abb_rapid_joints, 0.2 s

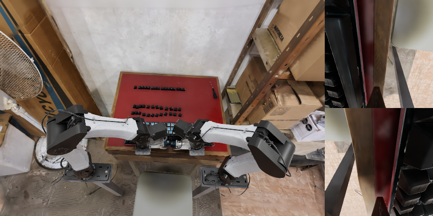R joints 54 80 36 -51 12 -35, 129 -191 19, 12 -19 -97, 99 0 12, 0. L joints -68 96 53 -46 -6 21, 120 63 24, 10 2 -99, -99 -3 -10, 0. Camera -164 -16 843, 53 0 -85, 3 -100 2
T_ROB_R: MoveAbsJ [54.0,80.2,36.1,-51.2,12.0,-35.3], vmax, fine, tool0;
T_ROB_R: g_MoveTo 0.0;
T_ROB_L: MoveAbsJ [-67.7,96.0,53.4,-46.2,-5.8,20.5], vmax, fine, tool0;
T_ROB_L: g_MoveTo 0.0;

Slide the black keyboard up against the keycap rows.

T_ROB_L: MoveAbsJ [-67.5,96.5,52.6,-46.1,-7.0,20.8], vmax, fine, tool0;
